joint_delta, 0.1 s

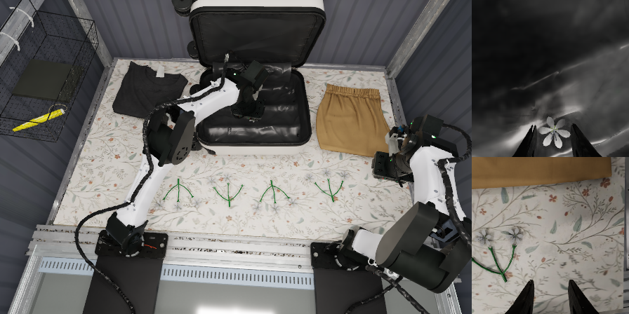R joints -24 72 51 -56 -3 -14, 224 -398 115, 23 -4 -97, -18 -98 0, 34. L joints -36 141 121 -49 2 -22, 454 -26 49, 27 -24 -93, -26 -95 17, 34. Camera -144 1 862, 47 2 -88, 6 -100 0

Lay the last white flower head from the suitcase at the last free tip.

R502499502498499501501 L493505492497486498501
